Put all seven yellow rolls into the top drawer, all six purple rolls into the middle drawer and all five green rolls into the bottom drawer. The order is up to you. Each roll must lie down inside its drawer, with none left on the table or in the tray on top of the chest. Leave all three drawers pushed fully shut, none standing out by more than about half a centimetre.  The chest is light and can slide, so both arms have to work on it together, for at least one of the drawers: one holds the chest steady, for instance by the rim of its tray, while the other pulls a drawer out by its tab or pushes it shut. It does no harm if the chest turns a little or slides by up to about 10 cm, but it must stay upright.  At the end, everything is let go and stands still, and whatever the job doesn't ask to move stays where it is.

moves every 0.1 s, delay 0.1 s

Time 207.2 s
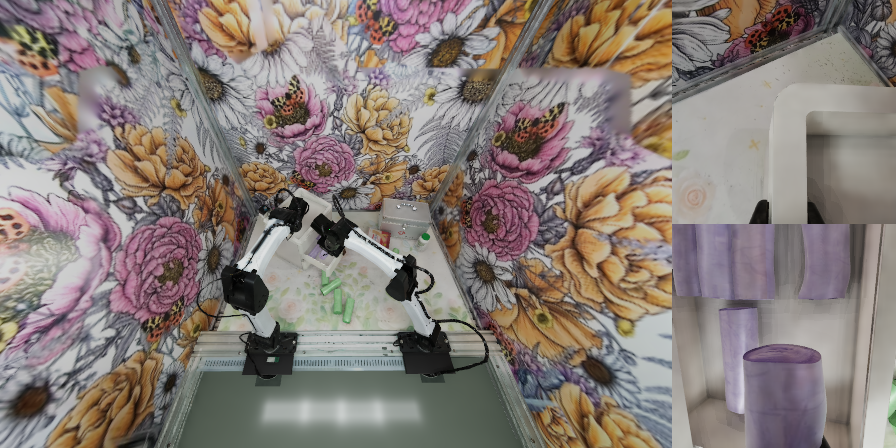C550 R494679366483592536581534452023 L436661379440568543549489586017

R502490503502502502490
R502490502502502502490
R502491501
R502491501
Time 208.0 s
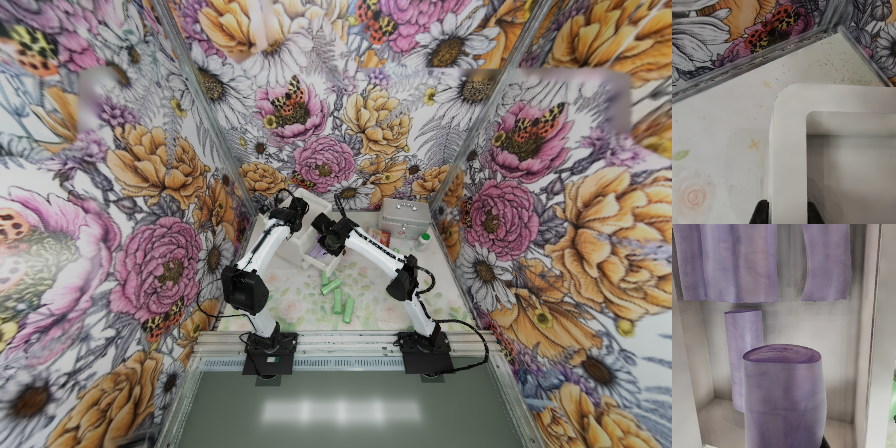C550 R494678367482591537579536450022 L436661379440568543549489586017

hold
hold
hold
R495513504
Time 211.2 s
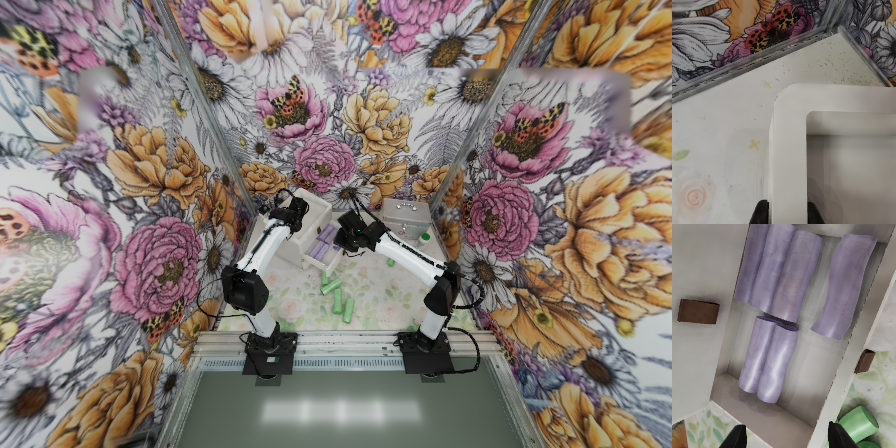C550 R508667367459578547586551490046 L436661379440568543549489586017

R521509495532455501500
R515519498536455501500
R510524500540455501500
R501529502543457502500
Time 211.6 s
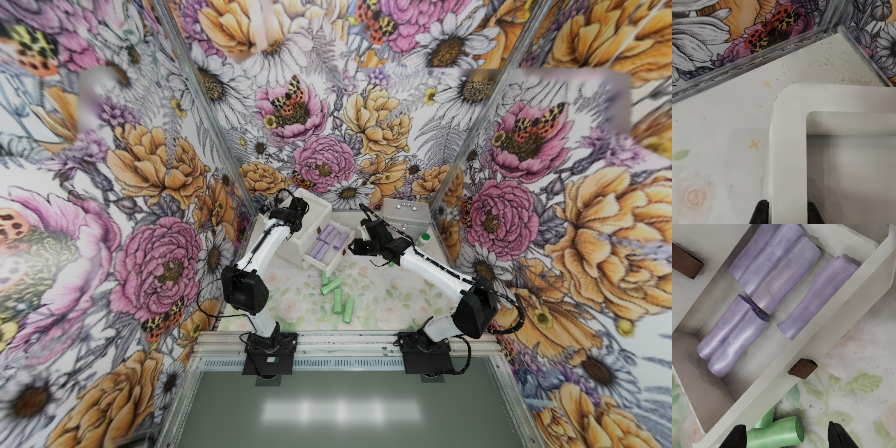C550 R522675365444568548583545533046 L436661379440568543549489586017

R495529504545459503500
R487526507545463504500
R482522509545467504500
R475518511539472504500
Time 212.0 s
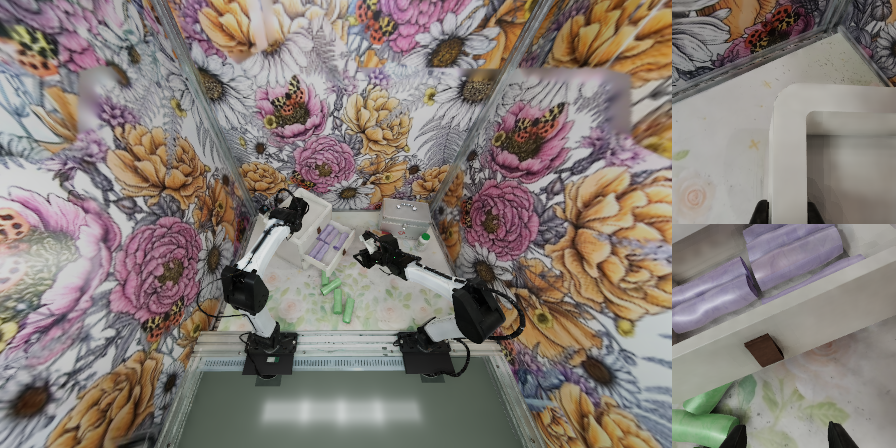C550 R526690366430553548567526569046 L436661379440568543549489586017

R472515510534477504500
R477501507525483505500
R483494501518488505500
R489492496511491504500
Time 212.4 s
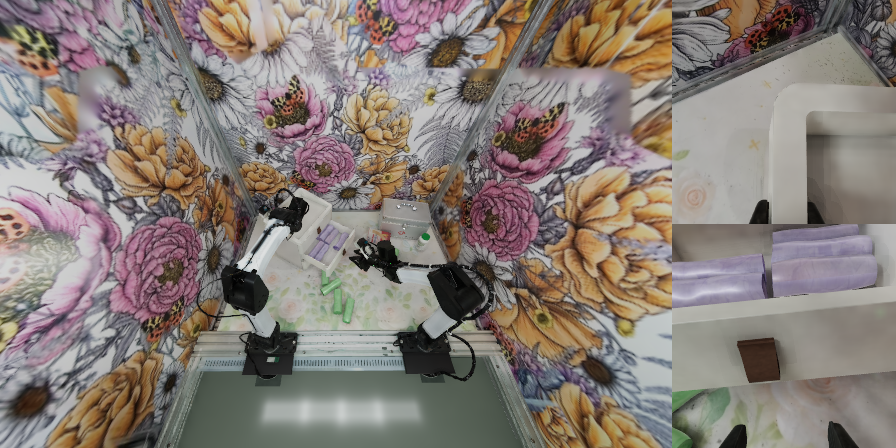C550 R522696370422540548554506584046 L436661379440568543549489586017

R492498493506493502500
R494505492502494501500
R495507491500494501500
R496508493499495500500
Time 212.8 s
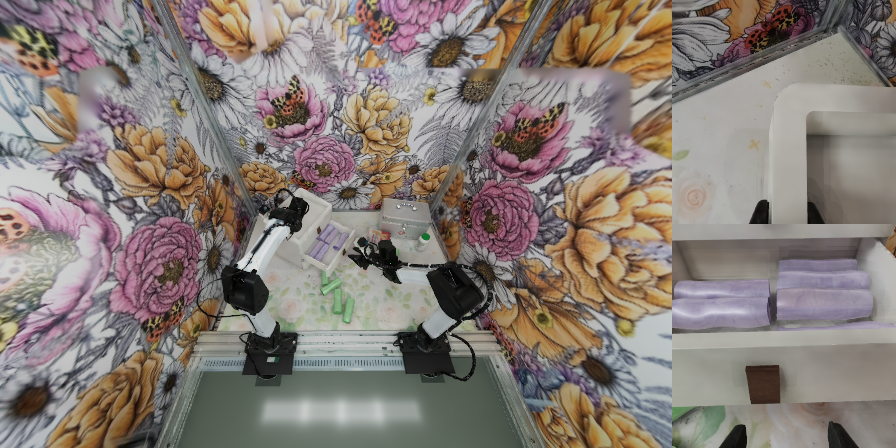C550 R520693370419534548551500586046 L436661379440568543549489586017

R497507495499497500500
R498505497
R499503498
hold
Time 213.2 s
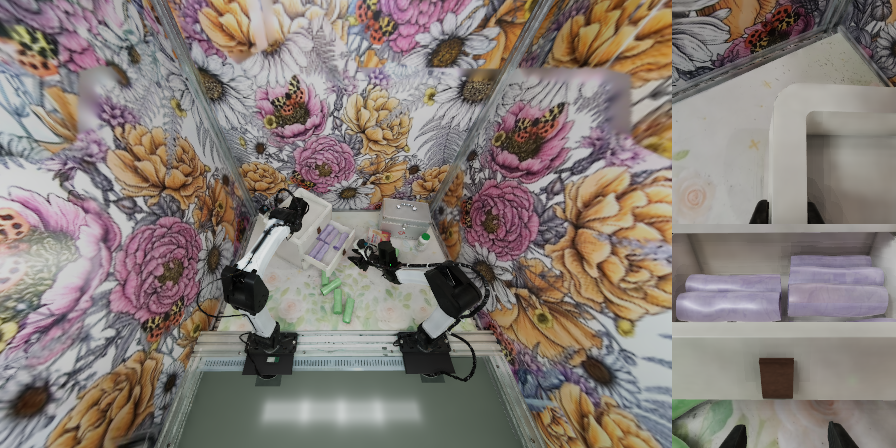C550 R520695369418534545549501587046 L436661379440568543549489586017

hold
hold
R493502501
R486503502
R482502505
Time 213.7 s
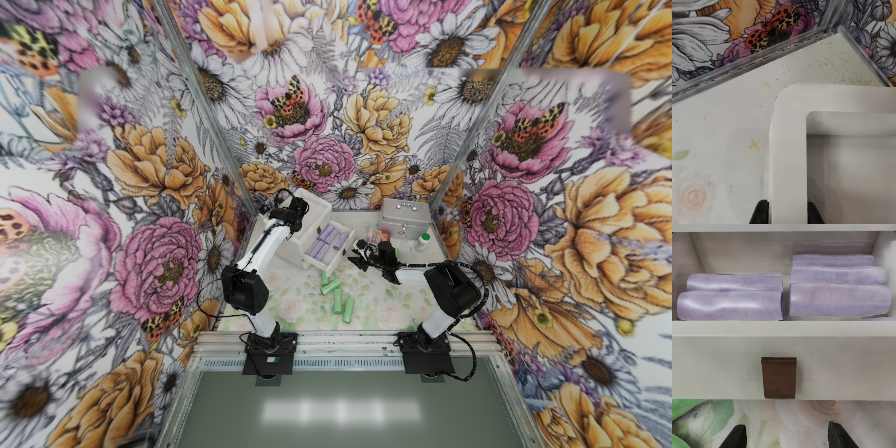C550 R520695369417534545548501588046 L436661379440568543549489586017

R482497511
R483490517502503501500
R484489518502504502500
R483491517501504502500
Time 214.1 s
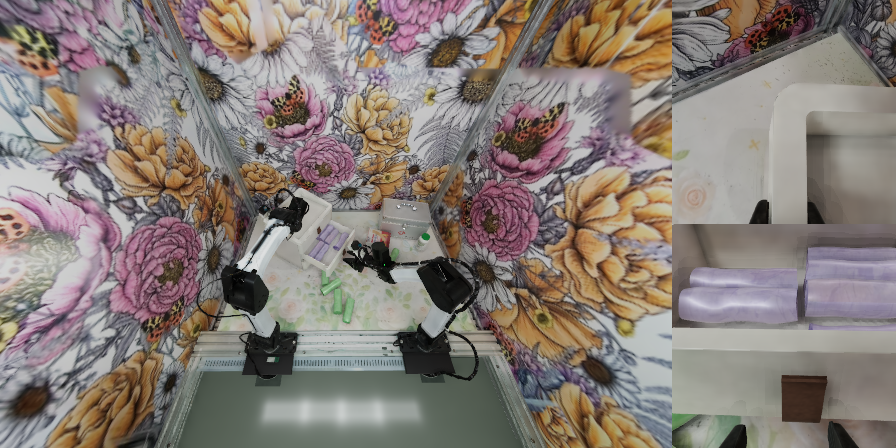C550 R513698369417536543546501589046 L436661379440568543549489586017

R482493517500504501500
R477493520500503501500
R472492523500503501500
R465493526500503501500
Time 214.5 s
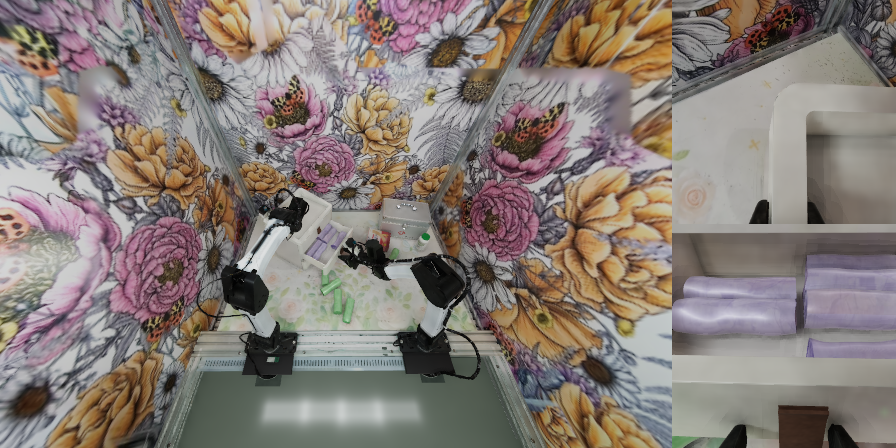C550 R507697373417535543546501589046 L436661379440568543549489586017

R462494528500503501500
R460494529500503500500
R461495529500504500500
R465496525499504500500
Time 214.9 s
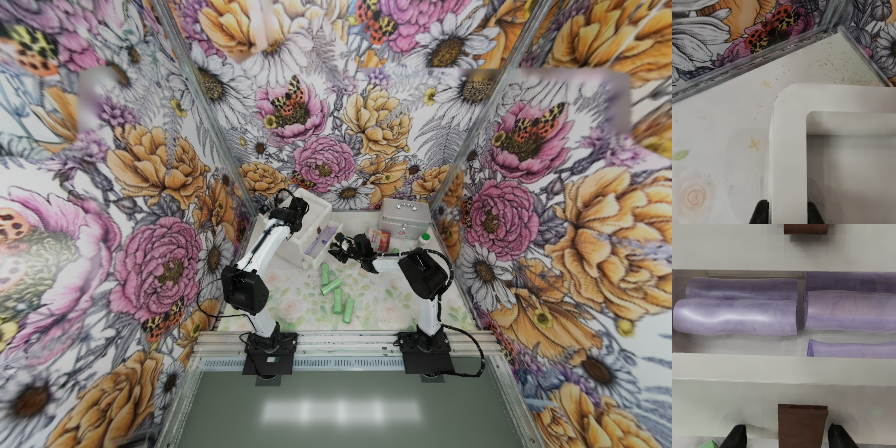C550 R494697380416534543545501589046 L436661379440568543549489586017

R469497522499504500500
R477497518498504500500
R481498516498503499500
R486498513498503499500
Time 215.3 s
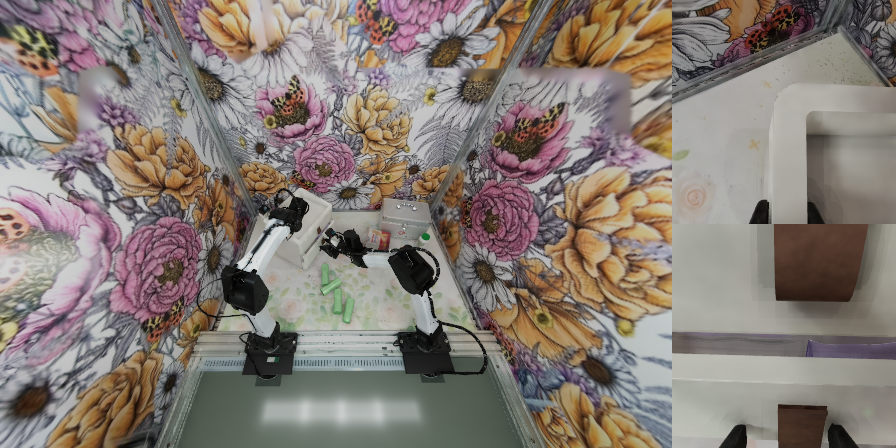C550 R485697386416533543546500589046 L436661379440568543549489586017

R488498512499503499500
R490499510499503499500
R490499510499503500500
R493499508499503500500
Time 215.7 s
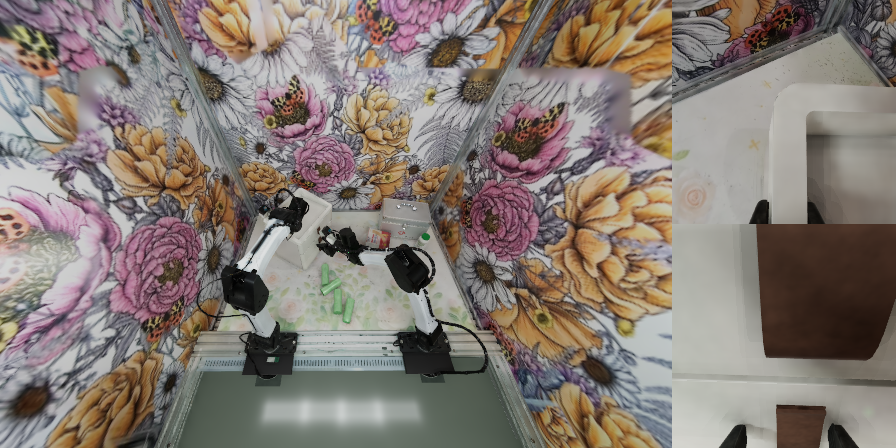C550 R481697388416534543546500589046 L436661379440568543549489586017

R495498506499503500500
R496498505499503500500
R496497505
R496497504
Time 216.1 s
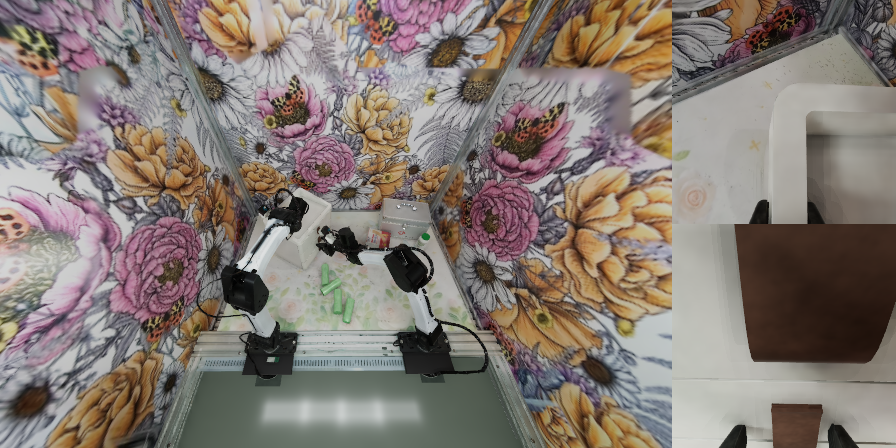C550 R481697389417534544547501588046 L435661379440568542549489587017

R496496504
R496496504
R497496503
R498496502
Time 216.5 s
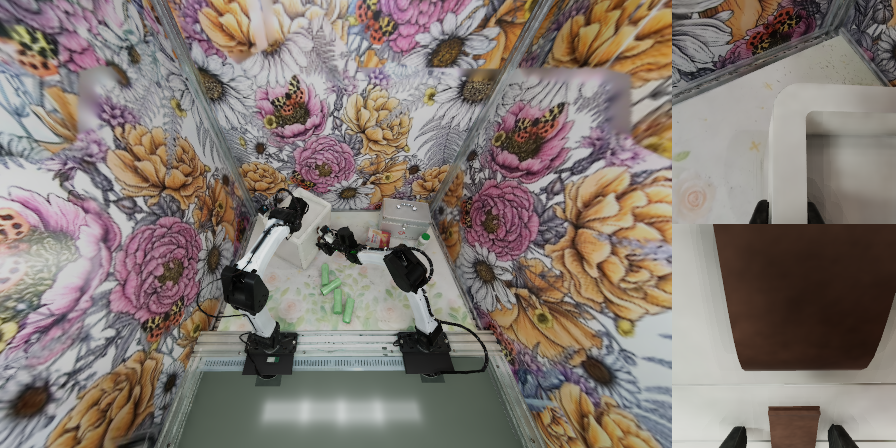C550 R480697390418536544548502588046 L435661379440568542548489587017

R499496501 L502501500
R499496501 L502501500
R499496501 L502501500
R499496501 L502502500
R499496501 L502502500
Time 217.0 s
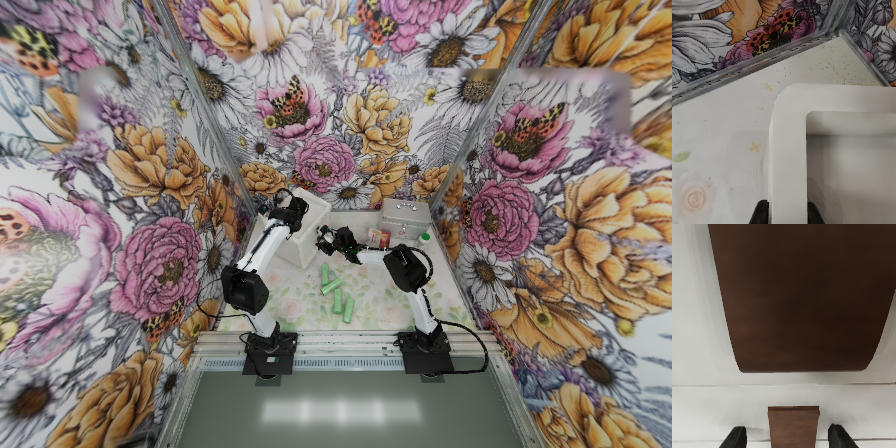C550 R480697390418536545549502587046 L435661379440567542548489587017

R499497501 L502501500
R499497501 L502502499
R499497501 L502502499
R499497501 L502502500
R500497501 L502502499
R509495495 L502502499
R519494489 L502501499
R527495479494502497515 L502502500
R532494471486505493515 L501501499
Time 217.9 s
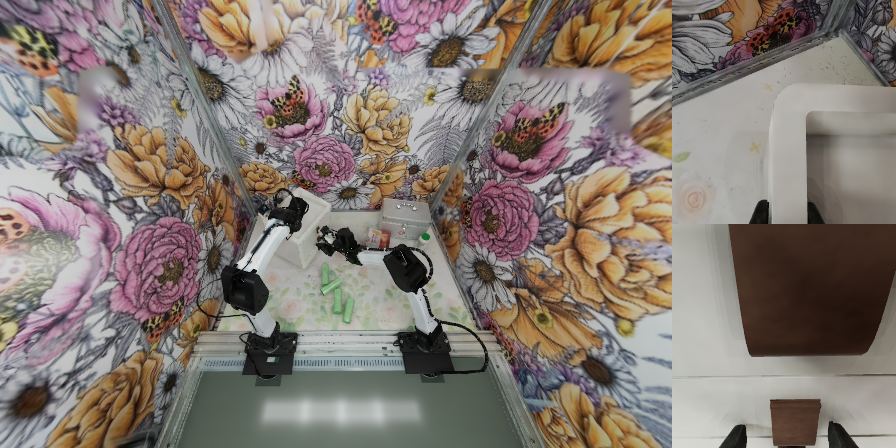C550 R481698389418535545549502587049 L435661379440567542548489587017

R527493466477510489509 L501502500
R522501460469515484500 L501501500
R518518453462519479500 L501501500
R518527453459522476500 L501501500
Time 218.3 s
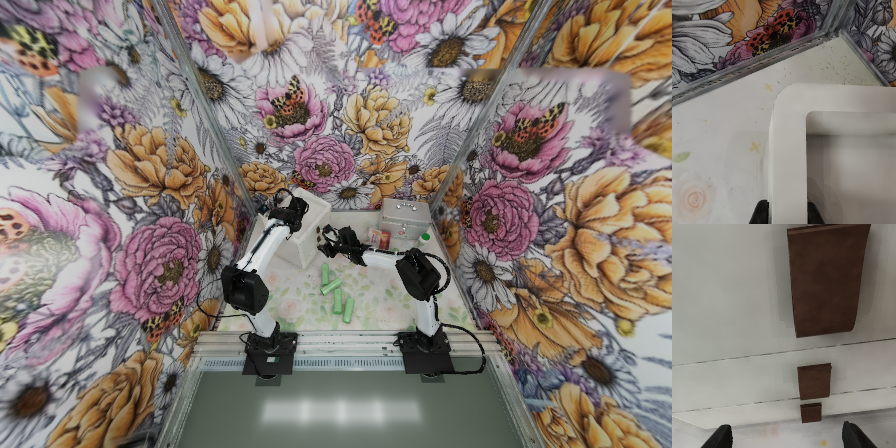C550 R484691381424546546556512582061 L435661379440567542548489587017

R524530455460526474500 L501501500
R529529456461529472500 L501501499
R532532455463532470500 L501501500
R534541453463534468500 L501501499
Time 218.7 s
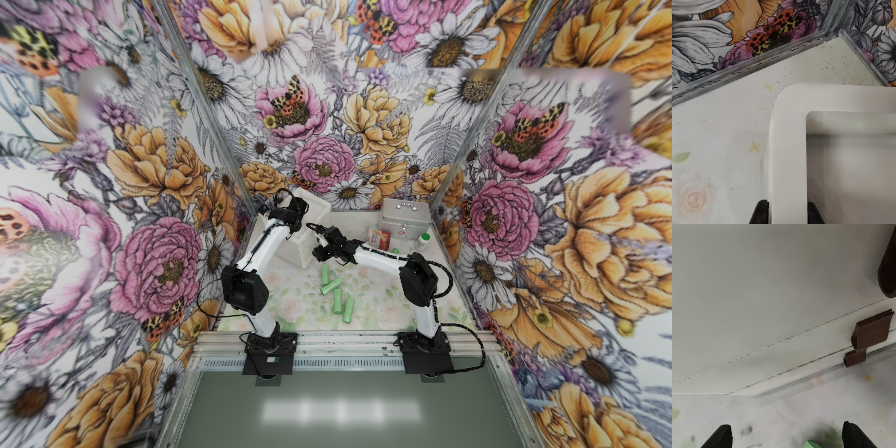C550 R480689370441569542574525562061 L435661379440567542549489587017

R539550449464536465500
R544551448466537463500
R546547455472533465500
R547543463478529468500
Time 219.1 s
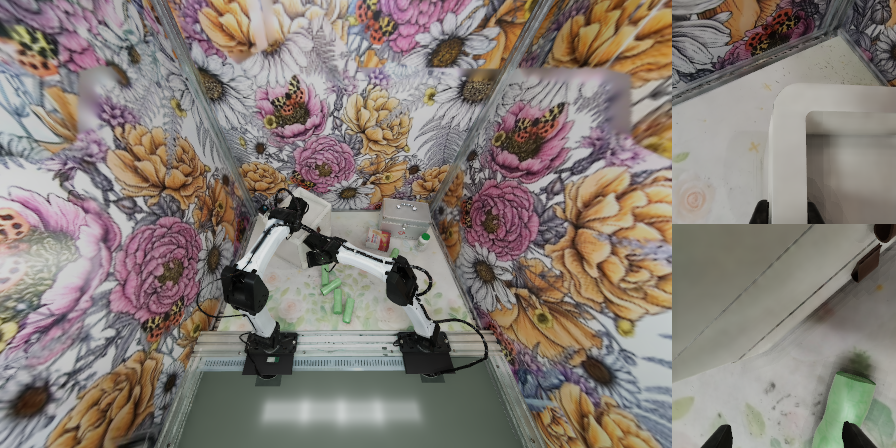C550 R478696359469589533593521531061 L435661379440568543549489586017

R547532474484521474500
R543522482488513480500
R538513487492508485500
R531508491494504488500
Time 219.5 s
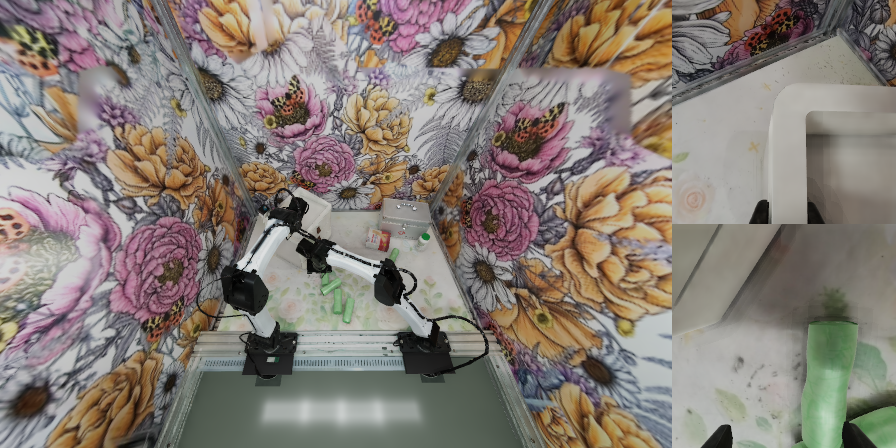C550 R482704354488596525599509511061 L435661379440567543549489586017

R527507492495503489500
R527507492495502489500
R524507493495501490500
R520506495496501492500
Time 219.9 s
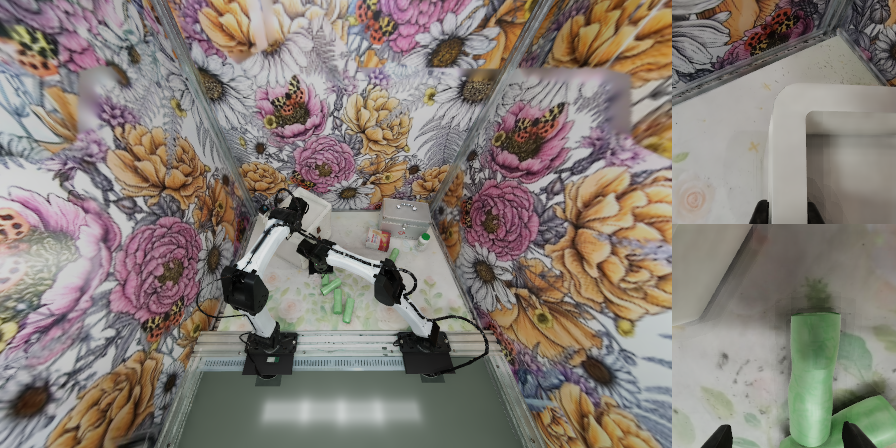C550 R485704353492597524599506508061 L435661379440568543549489586017

R515504495497500494500
R509503497498500496500
R505500499
R501498501
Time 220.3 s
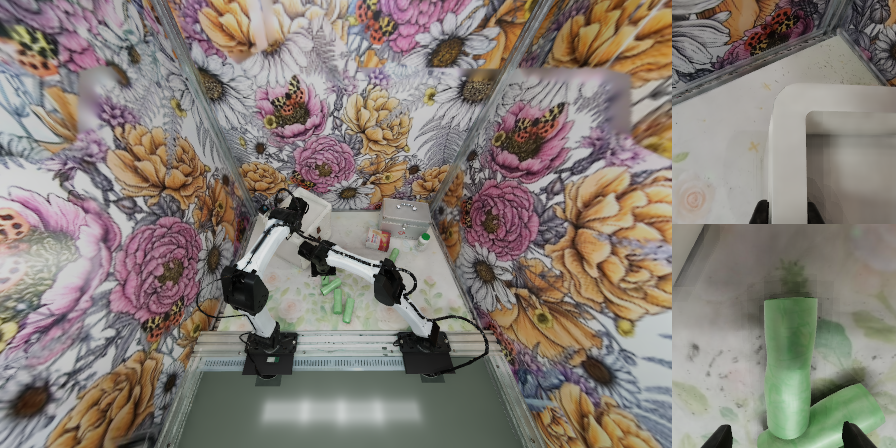C550 R489706351499598521600500508061 L435661379440568543549489586017

R499498502
R499498502
R499498502
R498498501
R498498501
R498498501
R498498501
R498498501
R498498501
R497514505
R497530509500500502500
R498544510
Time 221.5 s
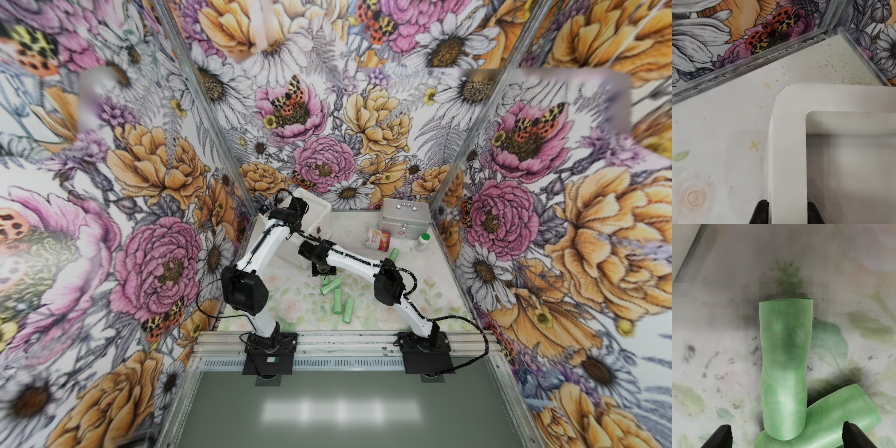C550 R489707351499598521600500508061 L435661379440568543549489586017

R499552509
R495545506
R493540503
R495533501
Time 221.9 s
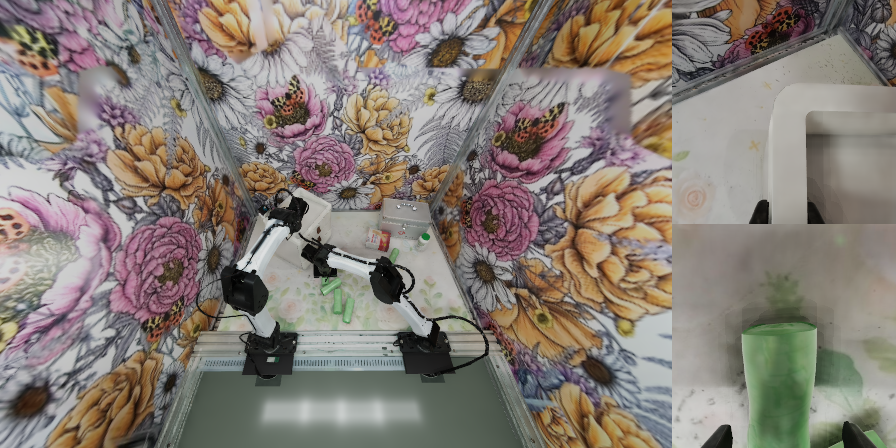C550 R490718354499598522600500507061 L435661379440568543549489586017

R496529500
R498524498
R500520497
R502519496
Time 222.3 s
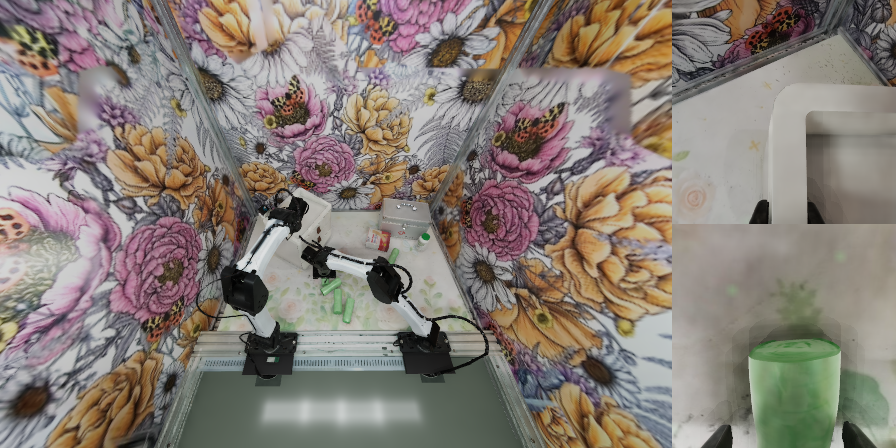C550 R488721355497597523600502507061 L435661379440568543549489586017

R502518496498500498500
R503517495497500498460
R503516495497500498460
R503512495497500498466
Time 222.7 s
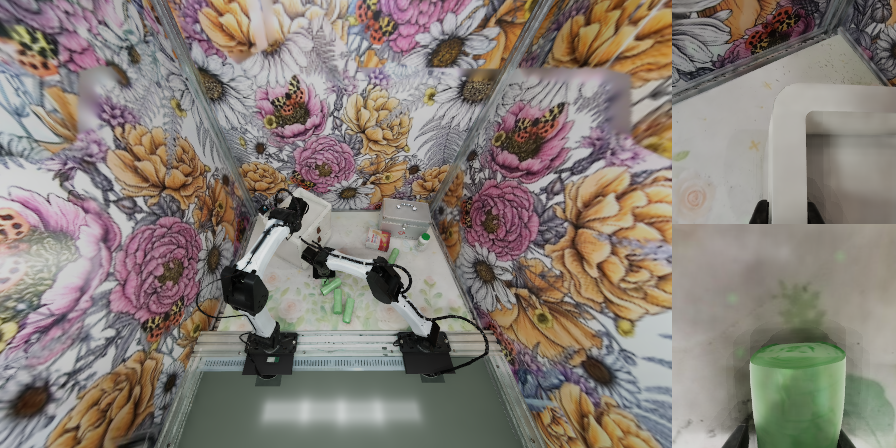C550 R488722355496597523600502507035 L435661379440568543549489586017

R502508495498500499483
R502505496498500499484
R502502496498500499484
R502490494
R502479492
R503464491498502499490
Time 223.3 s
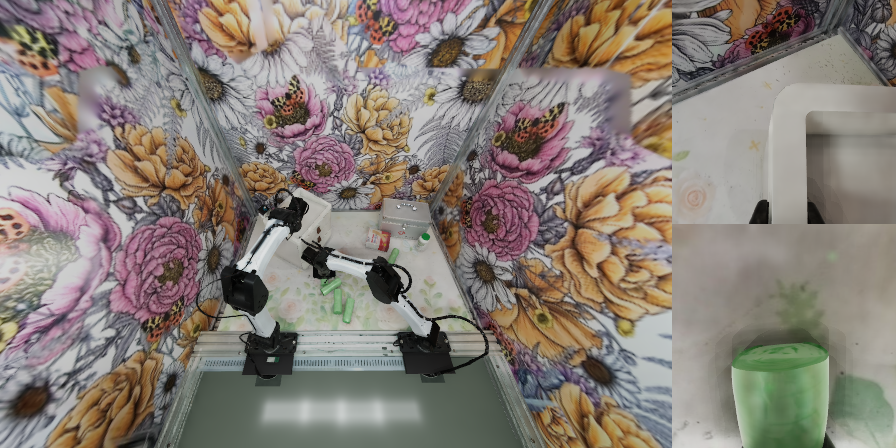C550 R489722355497597523600501507027 L435661379440568543549489586017

R504450492498504500490
R517439494499508501490
R533434495499512501490
R555442498499517501490
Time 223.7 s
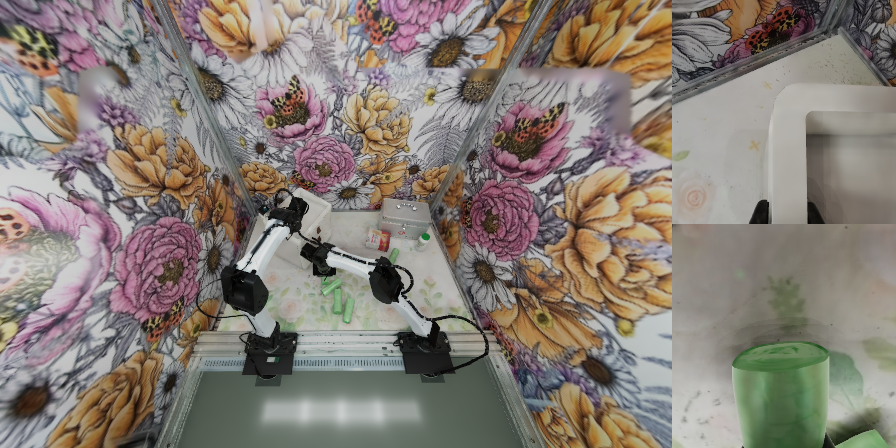C550 R491714354500598521600499504027 L435661379440568543549489586017

R570451504500520502490
R574480507501522502490
R567503508502521503490
R542525506503518504490
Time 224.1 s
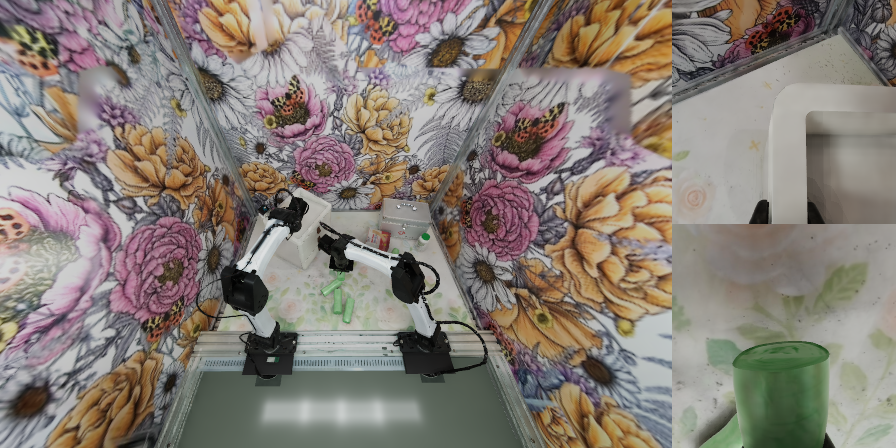C550 R514705354507598517599496485027 L435661379440568543549489586017

R522534508505515505490
R501528510507509506490
R492520511508506507490
R490512511507503506490
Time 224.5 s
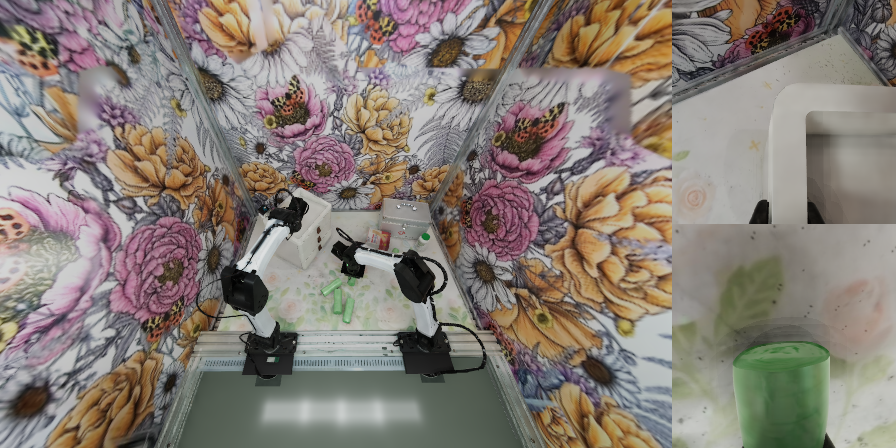C550 R525718354510598516596495472026 L435661379440568543549489586017

R493512508505502504490
R496507506503502502490
R497503504503502501490
R498499503
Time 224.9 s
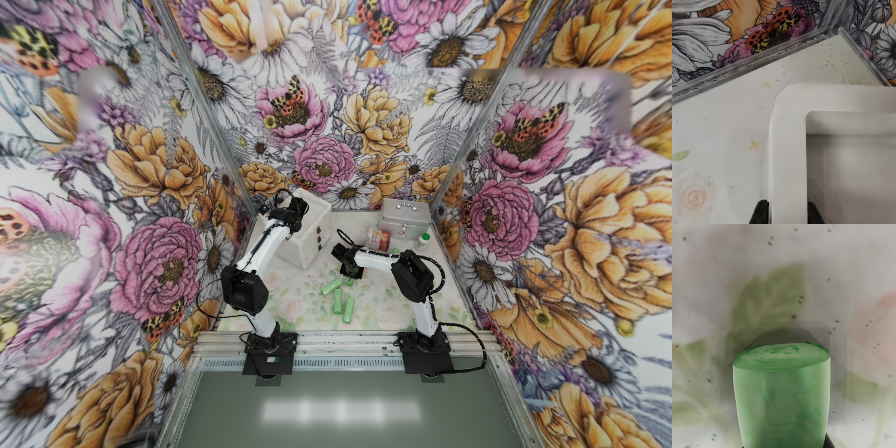C550 R523722355506598519596500471026 L435661379440568543549489586017

R499499502
hold
hold
hold
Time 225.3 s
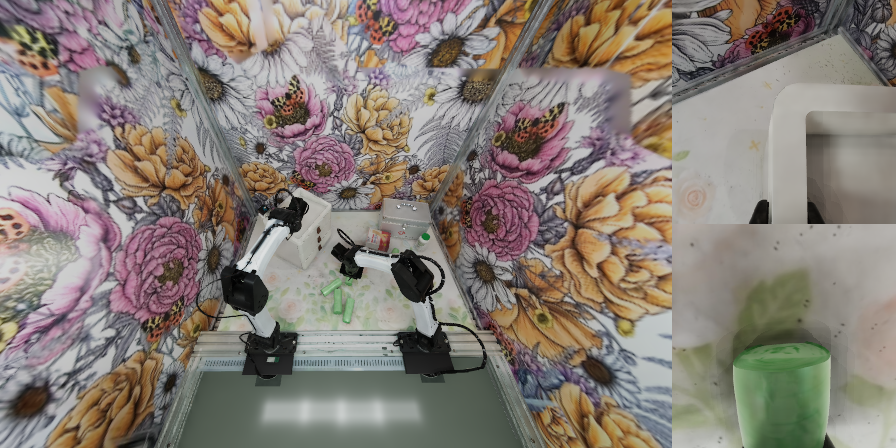C550 R522722356506598520595501470026 L435661379440568543549489586017

hold
hold
hold
hold
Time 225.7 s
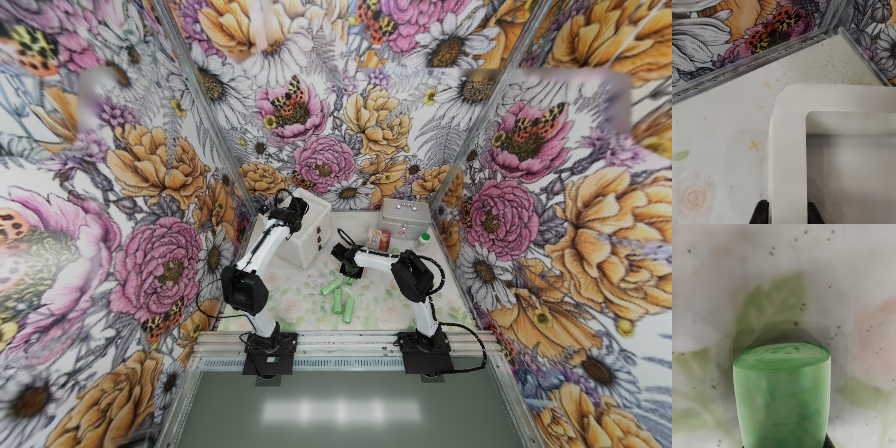C550 R523722356506598521595500469027 L435661379440568543549489586017

hold
R499499500500500501524
R499498500500500501524
R499498500500500501518
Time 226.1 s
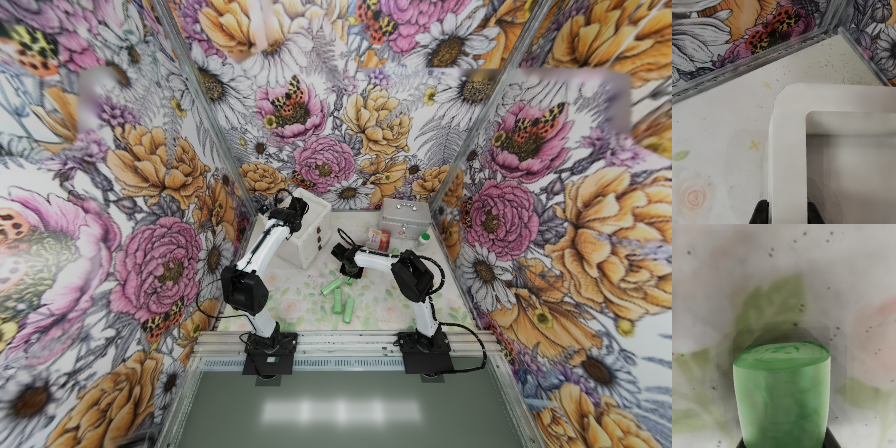C550 R523722356506598521595500469040 L435661379440568543549489586017

R500497499
R499487499
R499477498
R496464496499502501500
R491451496499505503500
